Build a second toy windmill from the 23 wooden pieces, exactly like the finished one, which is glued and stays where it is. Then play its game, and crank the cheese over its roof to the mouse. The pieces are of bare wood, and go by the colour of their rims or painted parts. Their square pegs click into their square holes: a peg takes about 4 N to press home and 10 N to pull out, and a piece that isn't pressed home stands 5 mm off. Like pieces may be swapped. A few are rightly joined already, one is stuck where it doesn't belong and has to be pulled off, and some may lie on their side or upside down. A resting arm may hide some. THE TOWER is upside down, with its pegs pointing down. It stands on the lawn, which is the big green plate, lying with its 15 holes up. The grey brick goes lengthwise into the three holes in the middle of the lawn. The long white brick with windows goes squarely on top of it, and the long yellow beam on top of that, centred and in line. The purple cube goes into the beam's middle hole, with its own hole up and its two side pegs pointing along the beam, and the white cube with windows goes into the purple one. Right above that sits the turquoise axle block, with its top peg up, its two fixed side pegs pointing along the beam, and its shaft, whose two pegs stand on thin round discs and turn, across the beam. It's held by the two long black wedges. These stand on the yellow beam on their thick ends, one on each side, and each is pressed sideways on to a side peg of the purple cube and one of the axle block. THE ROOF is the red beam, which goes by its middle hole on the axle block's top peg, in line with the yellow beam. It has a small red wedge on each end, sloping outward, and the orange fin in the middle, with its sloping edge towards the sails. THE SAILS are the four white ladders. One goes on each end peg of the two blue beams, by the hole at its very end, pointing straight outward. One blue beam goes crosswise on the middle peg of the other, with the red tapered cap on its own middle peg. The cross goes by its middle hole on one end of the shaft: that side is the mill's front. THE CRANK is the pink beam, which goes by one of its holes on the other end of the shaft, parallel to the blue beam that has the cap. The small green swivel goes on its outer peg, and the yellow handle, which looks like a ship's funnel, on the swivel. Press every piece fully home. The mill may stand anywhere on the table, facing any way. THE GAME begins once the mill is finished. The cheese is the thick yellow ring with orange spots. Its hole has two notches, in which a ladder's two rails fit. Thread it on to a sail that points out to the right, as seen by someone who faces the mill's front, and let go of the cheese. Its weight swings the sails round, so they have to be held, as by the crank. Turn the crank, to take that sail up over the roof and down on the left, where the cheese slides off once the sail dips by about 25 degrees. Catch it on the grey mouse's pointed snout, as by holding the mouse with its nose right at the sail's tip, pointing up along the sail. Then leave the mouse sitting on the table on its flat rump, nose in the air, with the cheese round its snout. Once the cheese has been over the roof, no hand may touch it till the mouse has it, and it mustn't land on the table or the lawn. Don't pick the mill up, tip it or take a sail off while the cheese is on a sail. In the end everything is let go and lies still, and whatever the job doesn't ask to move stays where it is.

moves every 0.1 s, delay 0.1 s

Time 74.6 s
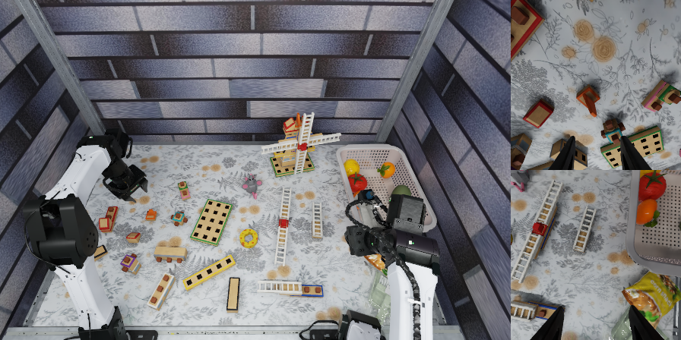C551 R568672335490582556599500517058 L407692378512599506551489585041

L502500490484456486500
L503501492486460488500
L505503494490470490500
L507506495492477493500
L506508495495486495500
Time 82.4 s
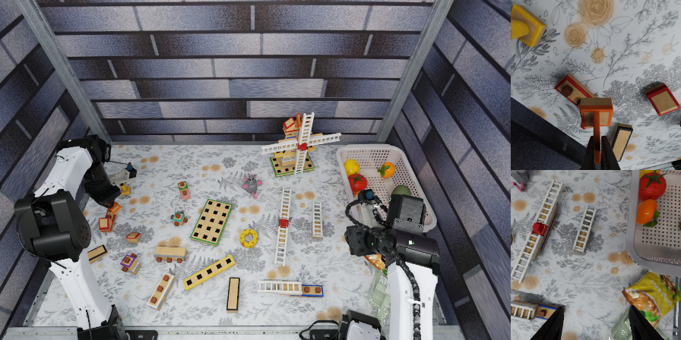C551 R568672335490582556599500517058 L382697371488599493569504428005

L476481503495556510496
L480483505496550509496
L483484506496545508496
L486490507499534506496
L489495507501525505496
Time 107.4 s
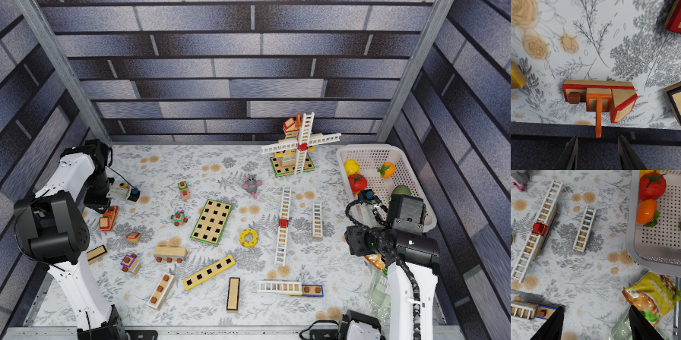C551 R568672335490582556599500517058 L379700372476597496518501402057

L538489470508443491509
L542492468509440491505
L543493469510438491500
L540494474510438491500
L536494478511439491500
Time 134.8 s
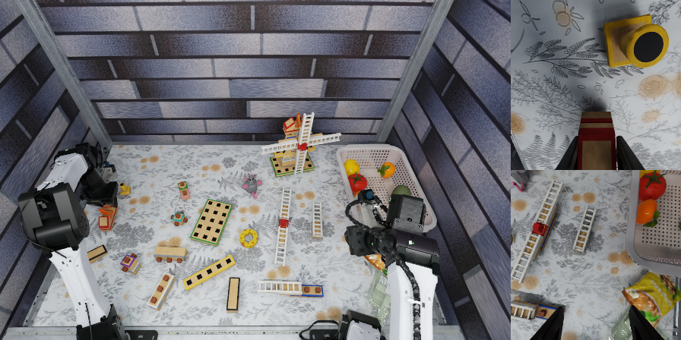C551 R568672335490582556599500517058 L375712381499600501600501504057

L501509499
L501509499
L501509500
L501509500
L500509500
L500509500
L500509500
L500509500
L500509500
L500509500
L501508500
L501508499
L501508499
L500507499
L500508498
L500507499
L501507499
L501502499
L501496498
L500481499
L501467499
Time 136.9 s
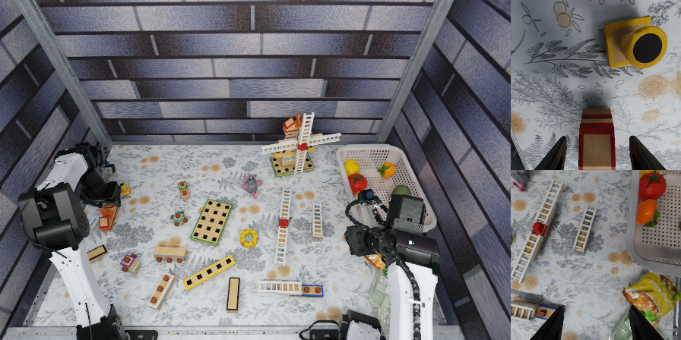C551 R568672335490582556599500517058 L375710382499600501600501504057

L505468506503497500508
L510477511506494500508
L519487525512489500505
L526487542519485501500
L523488542520486501500
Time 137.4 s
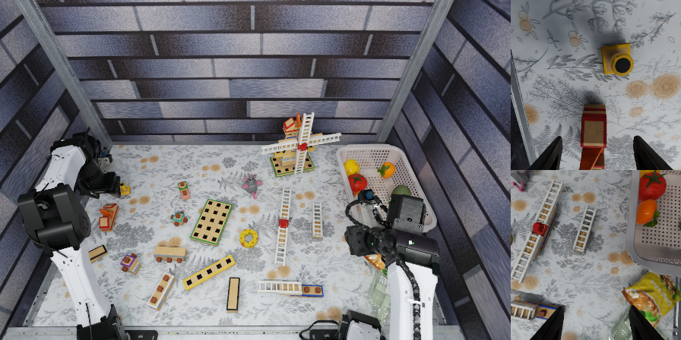C551 R568672335490582556599500517058 L378703388497600509600502510065

L515491533518487501500
L504497521513490500500
L498502515510492500500
L497502512507494500500
L497502510506496500500
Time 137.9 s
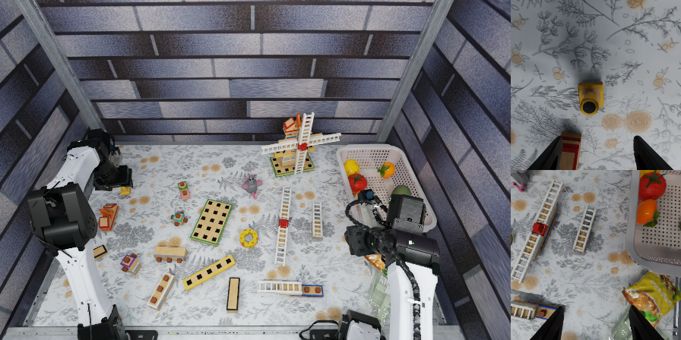C551 R568672335490582556599500517058 L383705396495598521598502518065

L498499507505497500500
L498500505504497500500
L499500503503497500500
L499498502502497500500
L499498502502497500500
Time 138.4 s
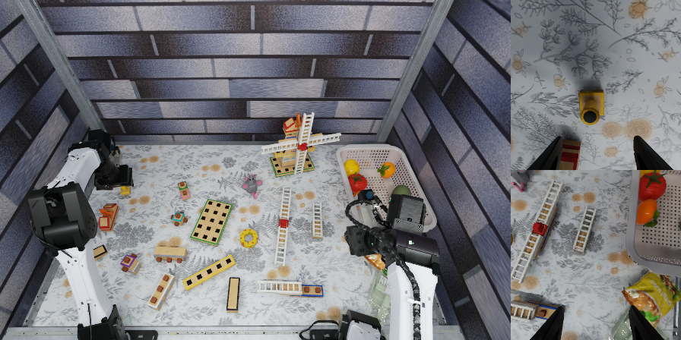C551 R568672335490582556599500517058 L382706398494597523598502519065

L499498502502498500500
L500498502
L500498502
L500498502
L500498501
L500498502
L500498501
L500497501
L500497501
L498508504
L496516506502498499500
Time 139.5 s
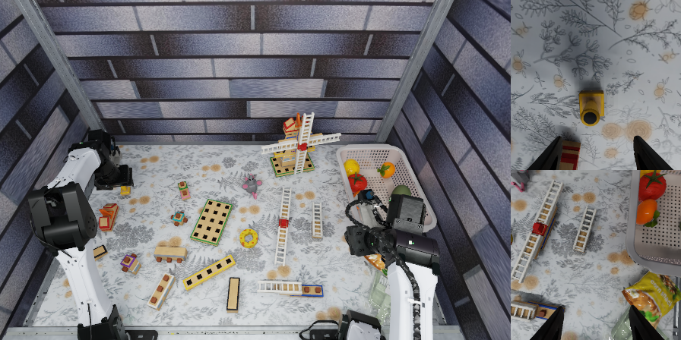C551 R568672335490582556599500517058 L382706398494597524598502519065

L496522508
L496520506
L495523505
L496523504
L496523504
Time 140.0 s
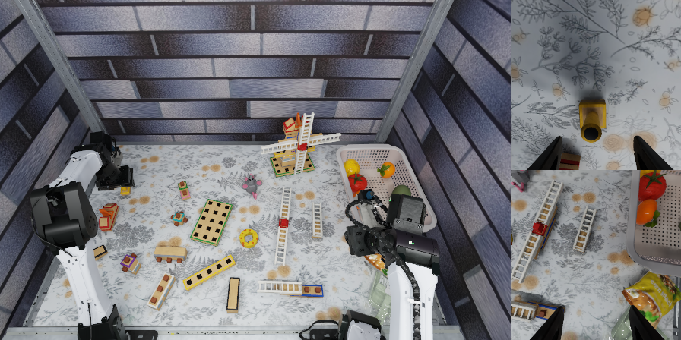C551 R568672335490582556599500517058 L381710400493596526598502520065

L496522503
L497521503
L497521502
L497521502
L497520502
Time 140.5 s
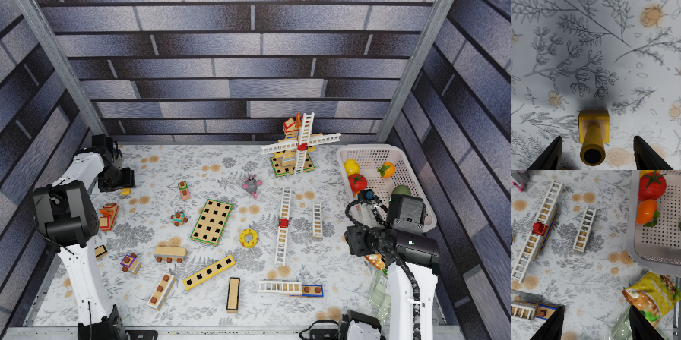C551 R568672335490582556599500517058 L381714402493596526598502520065

L497517501
L498514500
L498512499
L498511499
L498511499
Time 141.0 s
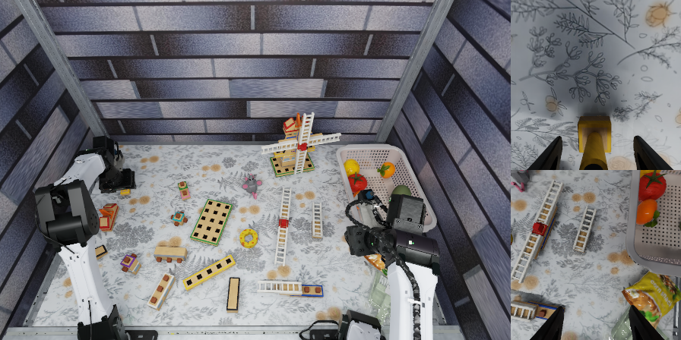C551 R568672335490582556599500517058 L380715402493596526598502520065

L499511498
L499511498
L499511499
L499511499
L499511499
L499511499
L499511499
L499510498
L500507498
L500504499
L500503500
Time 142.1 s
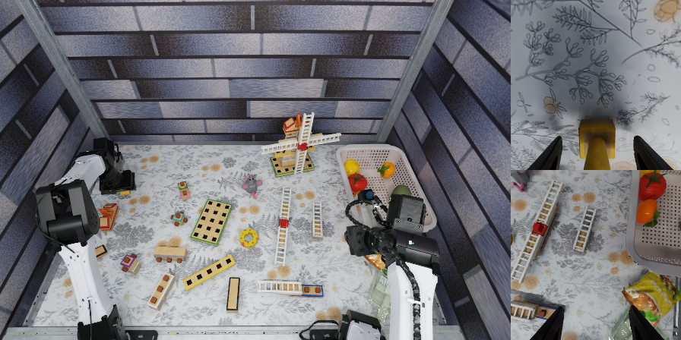C551 R568672335490582556599500517058 L380717402493597525598502520065

L501503500
L501503500
L500503500
L500503500
L501503500
L501503500
L501503500
L500503500
L500503500
L501504499501499499500
L501504499
L501503499
L500499501
L500497502
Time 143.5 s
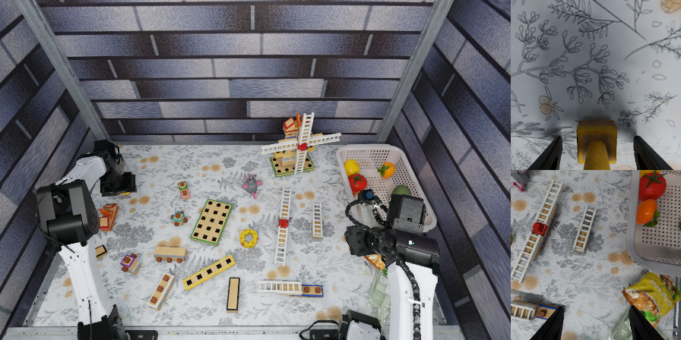C551 R568672335490582556599500517058 L380719401493597525598501521065

L501497501
L501497501
L501497501
L501498501
L501497500
L500497501
L501498501
L501498500
L501498501
L501498500
L501497500501500499460
L501498500501500499460
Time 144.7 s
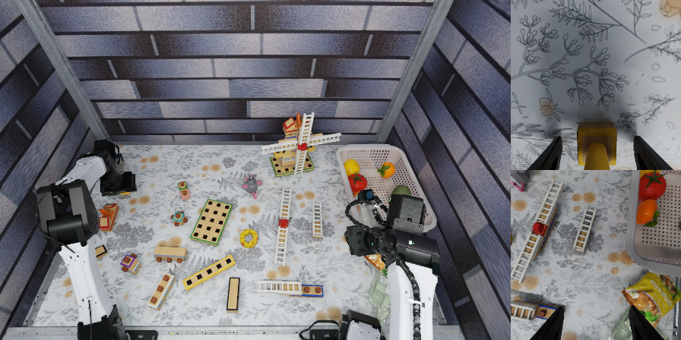C551 R568672335490582556599500517058 L380719401493597525598501521047

L501497500501500499460
L500497500501499499470
L500497500501499499471
L500497500501500499471
L500491501
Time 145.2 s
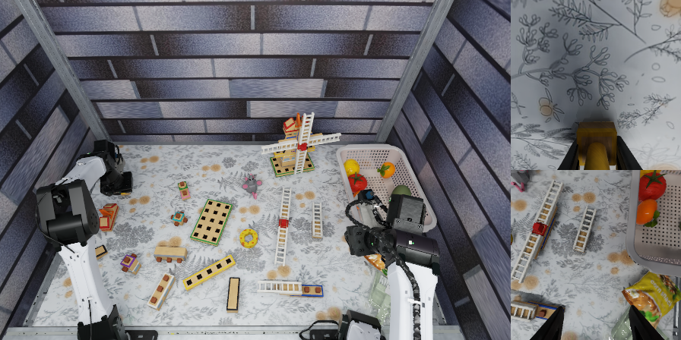C551 R568672335490582556599500517058 L380719401494597525598501521030

L501484501
L502471501
L503459501
L523456503501498500490
L543458502501496500490
L567462500500495500490
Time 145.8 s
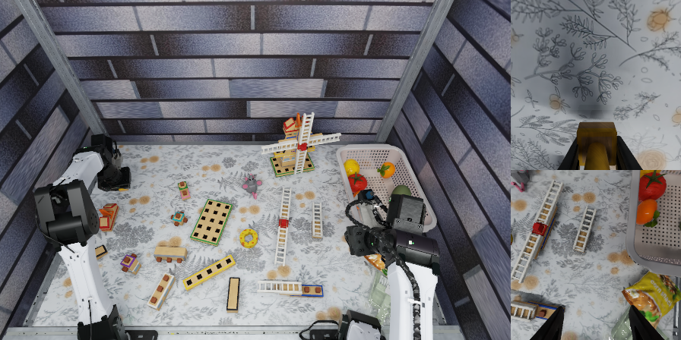C551 R568672335490582556599500517058 L383713402494597524597500523030

L584461502500494500490
L587458504502492500490
L582458503502490501490
L573464500501488501490
L568473497499487502490
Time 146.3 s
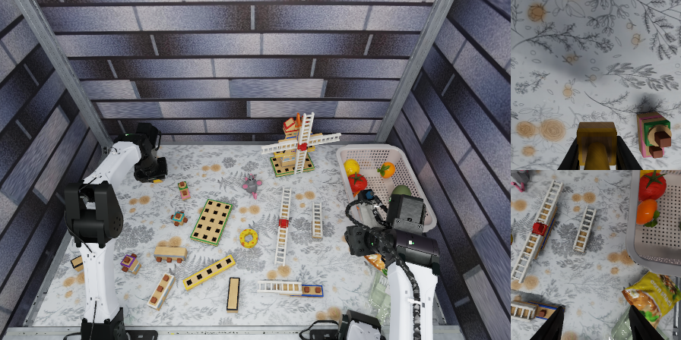C551 R568672335490582556599500517058 L420701406496596526597498525030

L548491494496487502490
L531504490494488502490
L509512488493491503490
L496512492496493503490
L493509496498495503490
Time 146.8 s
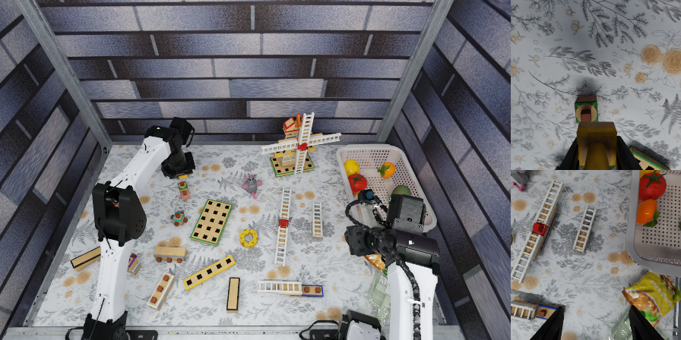C551 R568672335490582556599500517058 L436701405494597522594498533030

L495509497499497503490
L495504499500498503490
L496501500501498502490
L496498501
L496498500
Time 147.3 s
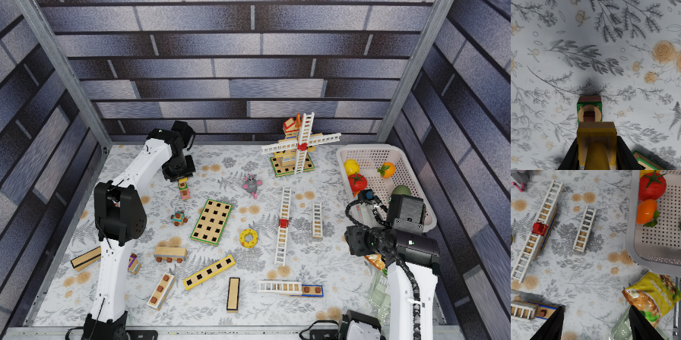C551 R568672335490582556599500517058 L436704404493598521594499535030

L496497500
L496497500
L496497499
L496497499
L496497499
L496496499
L496496499
L496496499
L496496499
L494499499502498503490
L492501499503498503490
L492501499503497503490
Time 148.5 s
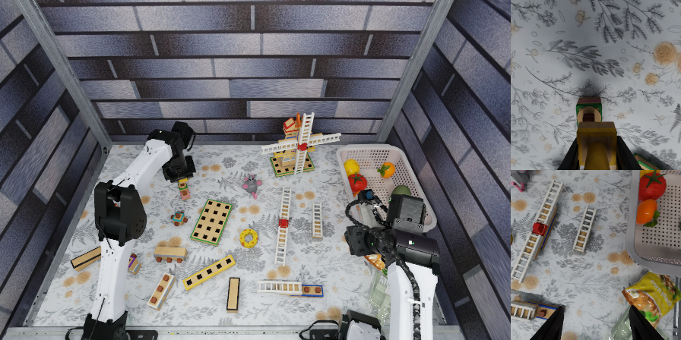C551 R568672335490582556599500517058 L436707404492598519594501535030

L494493502505498502490
L495491504505498501490
L495493502504499501490
L495493501503499501490
L495493500503499502490
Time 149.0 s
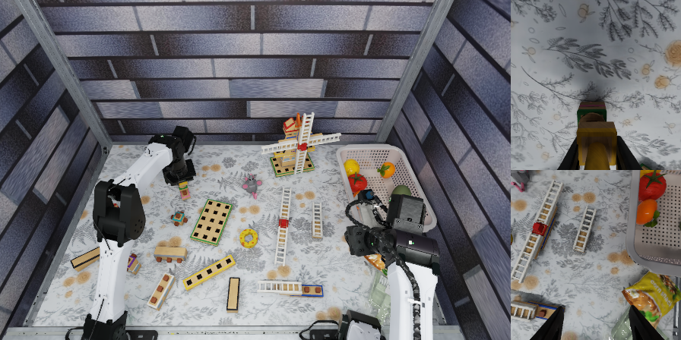C551 R568672335490582556599500517058 L435709404492597522593500536031

L495493500502499502490
L495493500
L495493500
L495493500
L495493500
L495493500
L496493500
L495493500
L495493500
L496493500
L496493500
L495493500
L496493500
L496493500
L495493500
L495493500
L496493500
L496493500
L495493500
L495493500
L496493500
L496493500
L495493500
L496493500
L495493500
L496493500
L496493500
L495493500
L495493500
L495493500
L496493500
L496493500
L496493500
L496493500
L496493500
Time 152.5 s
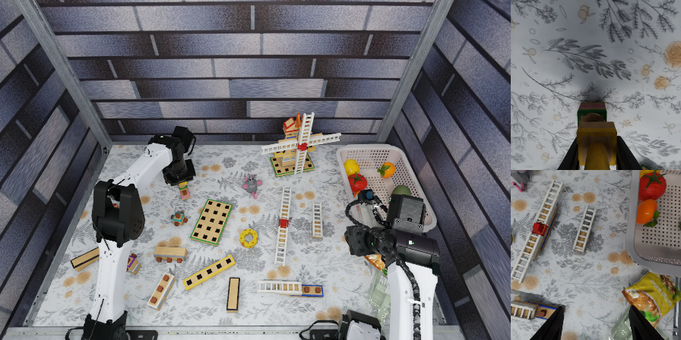C551 R568672335490582556599500517058 L435708404491597522593500536031

L497493500
L499494499
L500494499
L501494499
L502493500
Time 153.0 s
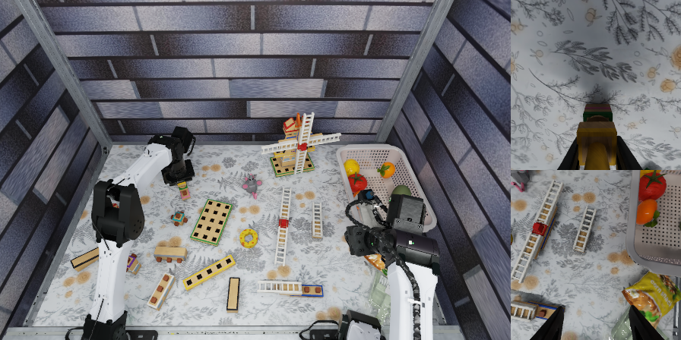C551 R568672335490582556599500517058 L433709404489597522593502537031

L502493500
L502495500
L502497500
L502499500
L502500500
L502502500
L501504500501500499490
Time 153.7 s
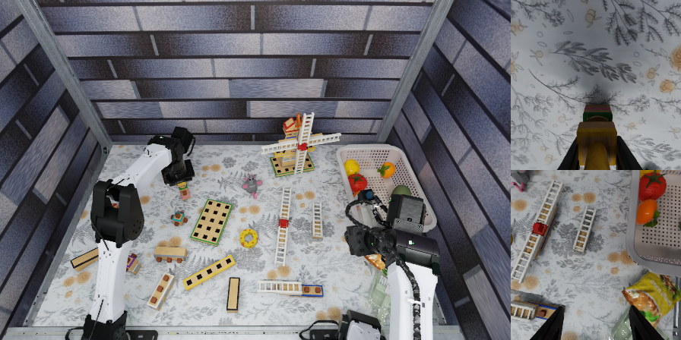C551 R568672335490582556599500517058 L434709405489597523593501537031

L501503499
L501504499
L501504499
L502504499
L502504499
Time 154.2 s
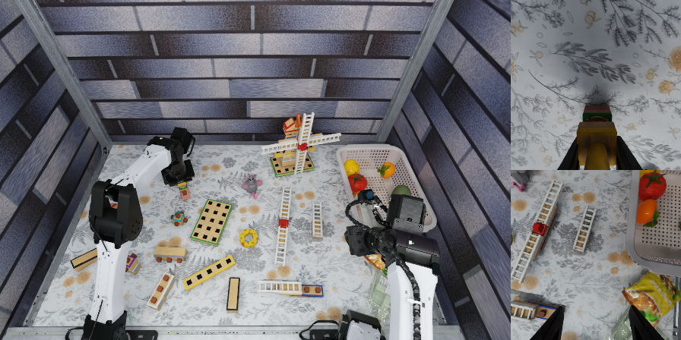C551 R568672335490582556599500517058 L434709404490596525593501537031

L501503499
L501504499
L501504499
L501503499
L501503499
L501503499
L501504499
L502504499
L501505500
L501507500
L501507500
L501507500
L501507500
L501507500
L501507500
L501506500
L501506500
L501506500
L501506500
L501506500
L501506500
L501506500
L501506500
L501505499
hold
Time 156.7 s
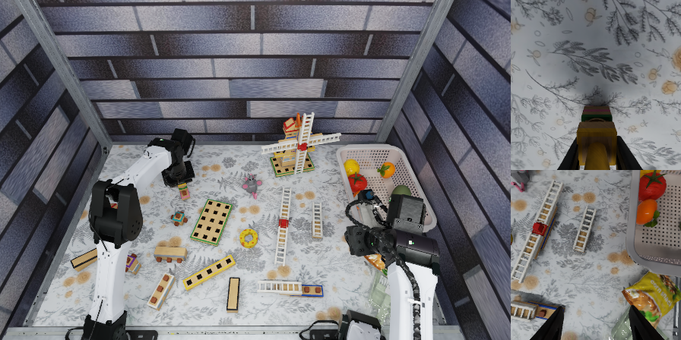C551 R568672335490582556599500517058 L433710404490596524593501537031

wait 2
L501502500
L500504500
L500509496496501500490
L500513492494501500490
L500519488492501500490
L500524484489501500490
L499528480487501500490
L499532476485501501490
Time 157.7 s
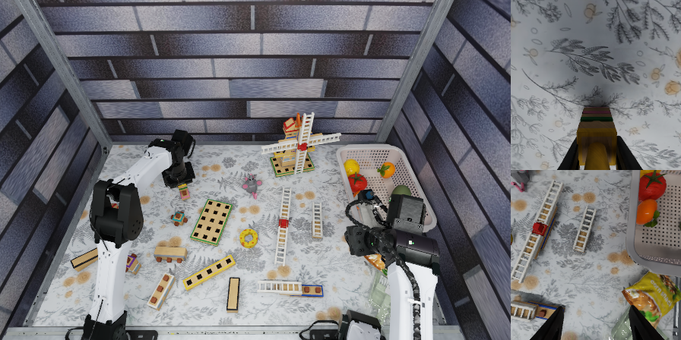C551 R568672335490582556599500517058 L434711404490597524593501537031

L498531477486501501490
L498531478486501501490
L499531478486501501490
L499531478486501501490
L499521484490501501490
L499511490494501501490
L500501496497501500490
L500492502501501500490
L500492500
L501493500
L501493500
L501493500
L501493500
L501493500
L500493500
L500494501
L500494501
L500495501
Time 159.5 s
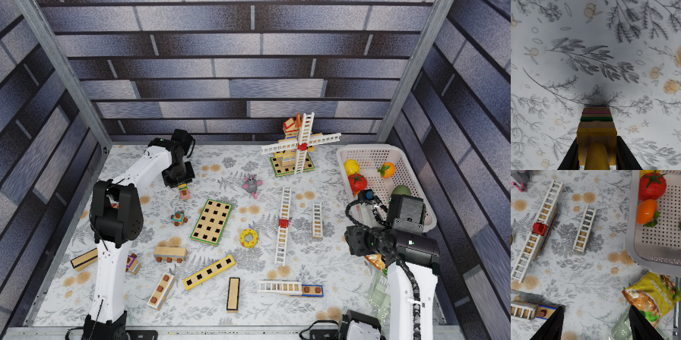C551 R568672335490582556599500517058 L434711404490597523593501537031

L500496501
L500495501
L500496501
L500495501
L500496501
L500495502
L500495502
L500495501
L500496501
L500494501
L500492501
L500492501
L500492502
L500494501
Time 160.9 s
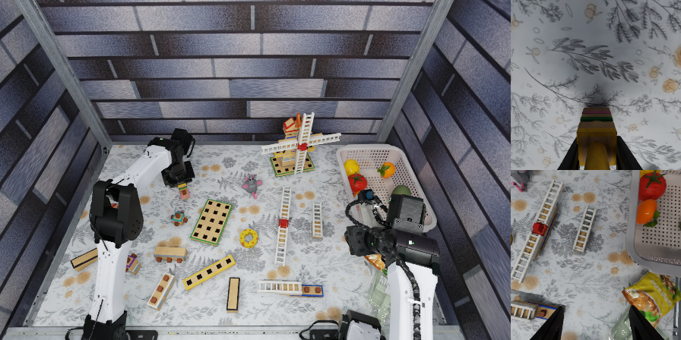C551 R568672335490582556599500517058 L434710404490597523593501537031

L500495501
L500495501
L500495501
L500495501
L500495501
L500495501
L500495502
L500495502
L500495502
L500496501
L500497501
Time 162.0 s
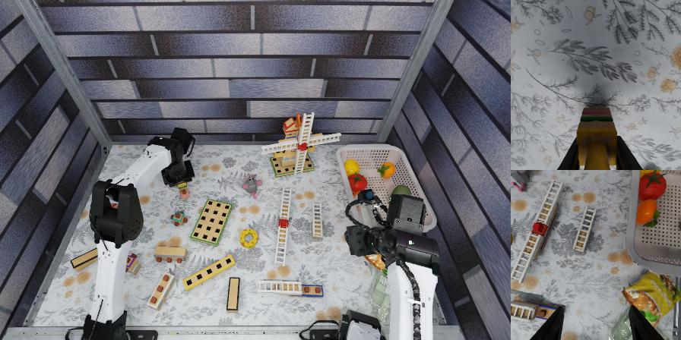C551 R568672335490582556599500517058 L434709404490597523593501537031

L500497501
L500497501
L500497501
L500497501
L500497501
L500497501
L500497501
L500497501
L500497501
L500498500
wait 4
L500502500
L500505500
L500505500
L500508500
L500511500
L500511500
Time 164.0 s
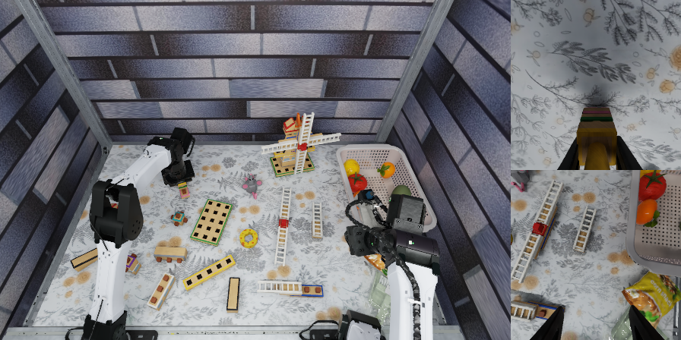C551 R568672335490582556599500517058 L434710404490597524593500537031

L500508500
L500506500
L500506500500500500528
L500506499500500500528
L500505499500500500524
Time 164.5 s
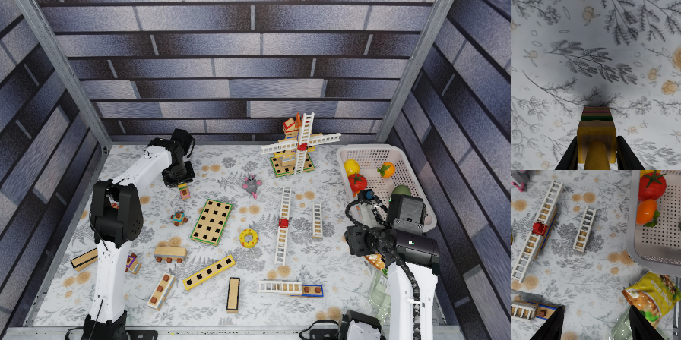C551 R568672335490582556599500517058 L434711405490597524593500537056

L500505499
L500504499
L500504499
L500504499
L500504499
L500504499
L500503499
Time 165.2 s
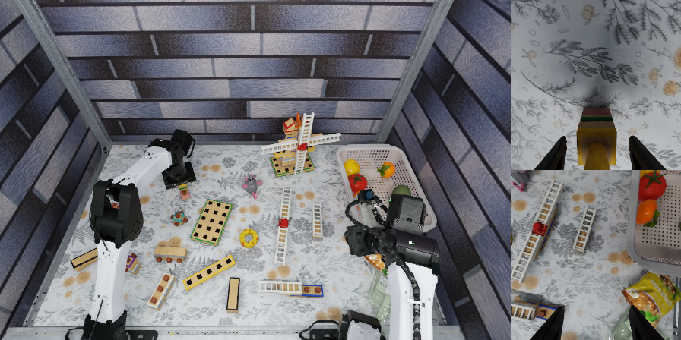C551 R568672335490582556599500517058 L434712404490597524593500537057

hold
hold
hold
hold
R500500500500497500500 L501493498
R500500500499493500500 L501486496
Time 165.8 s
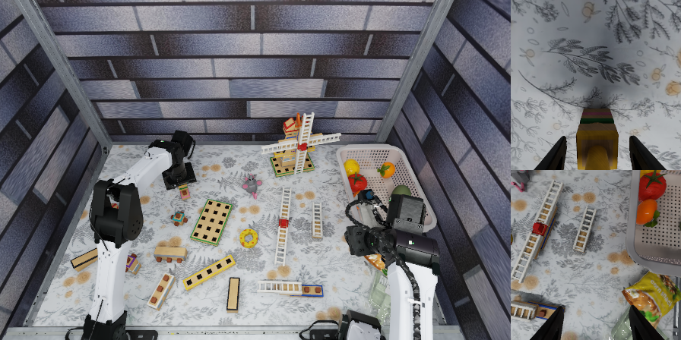C551 R568672335490582556599500517058 L434712404490597524593500537057

R499500500499484500500 L502472492
R498498499499477499500 L503459489
R479501500499468499500 L499450480504504500500
R458504500500461499500 L493447471507507500500
R444508499500463500500 L487454457508510501500
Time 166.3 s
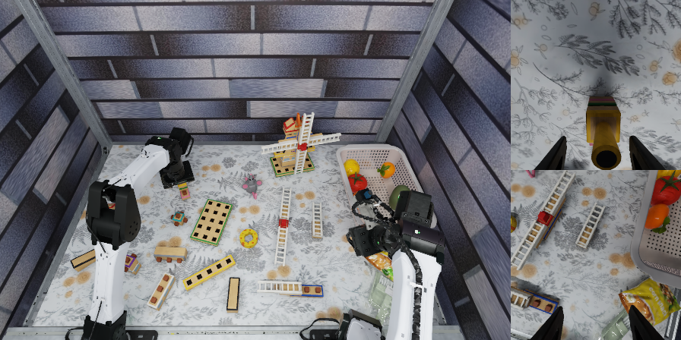C551 R566674336479584549591499541058 L432704398490597523594501535057

R441509498501469500500 L484462454509512501500
R444514499500477501500 L481468451511514500500
R447515501499483500500 L477468450512515500500
R448515505500488499500 L475465447513515500500
R447515508500490499500 L476462447513516500500
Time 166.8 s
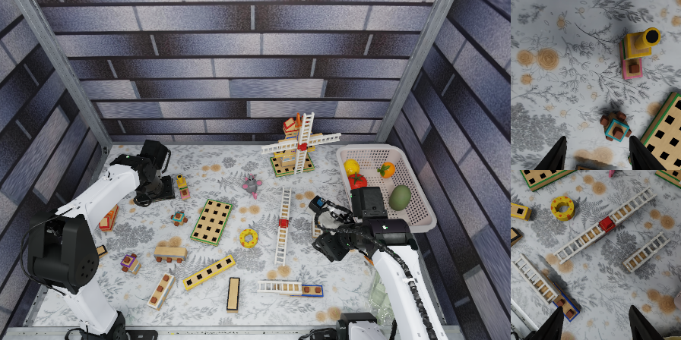C551 R541678334461584536567499574058 L423691373494594533598499521057

R443519509500491499500 L476463444513517500500
R438519511500491499500 L476466441512518501500
R429520512501491499500 L477470440510519502500
R423521514502490500500 L479473439508521502500
R418518516503490501500 L485480447506520502500
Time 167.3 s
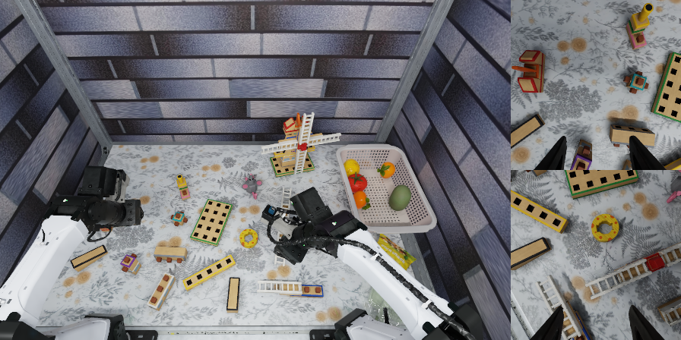C551 R513688333457588522548502588058 L410676349499586551600498505057

R414512519505489502500 L491487454504520501500
R411508520505488503500 L500494467502519500500
R410509518505486504500 L503498477501517500500
R414512515504484503500 L507500486500514499500
R419514511503483502500 L507500492500512499500
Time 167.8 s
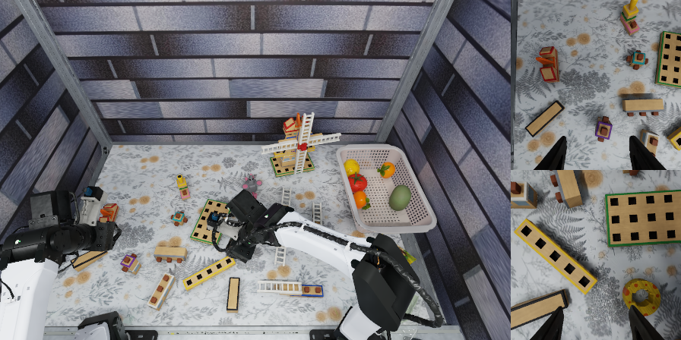C551 R479697338454588513529501596058 L404671336505583555599501490057

R430513508502481502500 L507500496501509499500
R440512504501479502500 L507500498501506498500
R460512500500483501500 L506499499501504498500
R476513496499487500500 L505499500500503498500
R488514493498492499500 L504499500
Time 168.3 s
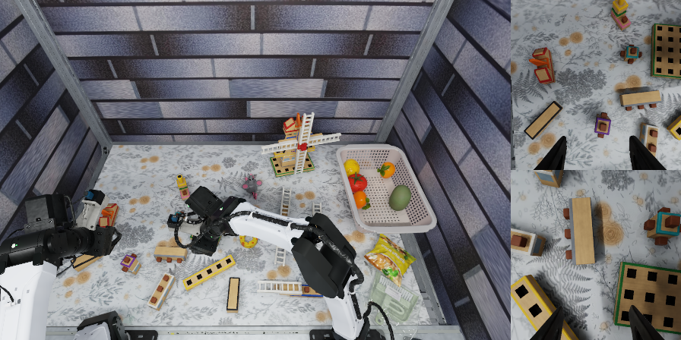C551 R457702342451587506510499599058 L405672335508583555599501484057

R492514493498495499500 L504499500
R493509495499496500500 L504498501
R493505496499497501500 L504498501
R494503497499497501500 L504498501
R494503497 L503498501
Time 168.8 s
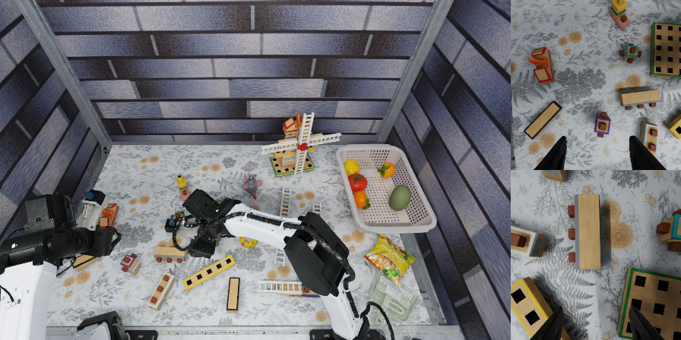C551 R456705341452587504508500600058 L405672334508583555599501483057

R495503497 L503498501
R495503497 L503498501
R495503497 L504498501
R495503497 L504498501
R495503497 L503498501
R495503498 L503498501
R496501498 L503498501
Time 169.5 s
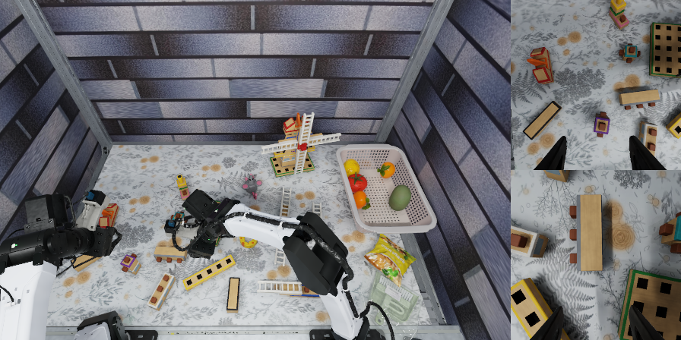C551 R455706341452587502506501600058 L406672334509583555599500483057

R497499499 L502498501
R498499500 L502498501
L502498501
L502498501
L502498501
L502498501
L501497501
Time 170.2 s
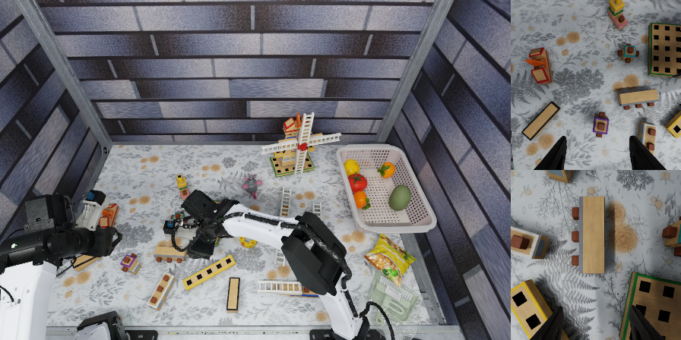C551 R455706340451587502506501600058 L406672334510583555598500482057

L501497501
R494508499 L501497501
R489515499 L500497501
R487520499 L500497501
R491515500 L500497501
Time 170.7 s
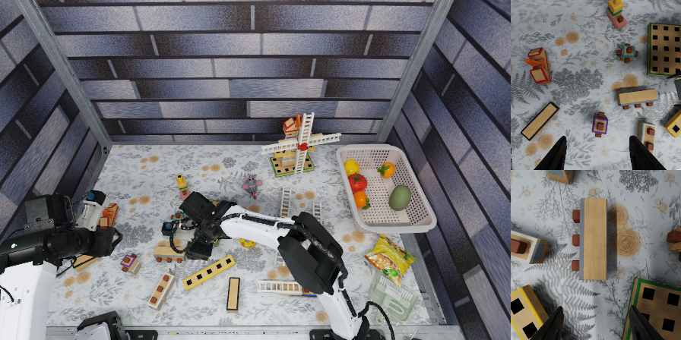C551 R452710339451587501504501600058 L406672334510583555598499482057

R492510502 L500497501
R492505503 L500497501
R492506503502502501500 L500497501
R494508502 L500497501
R495509503 L500497501
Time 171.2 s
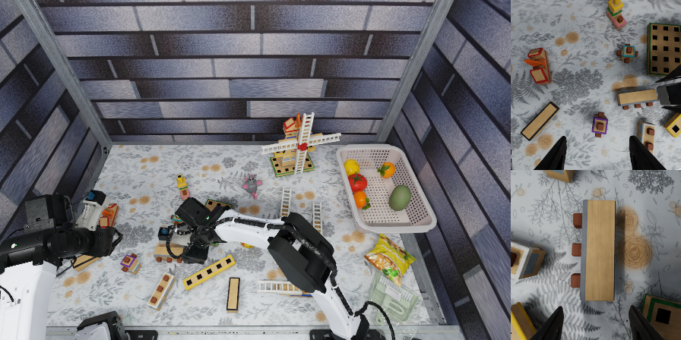C551 R449713339450587500503501600058 L406672334510583555598499482057

R496509503
R496509504
R497507504
R498504504
R500501505
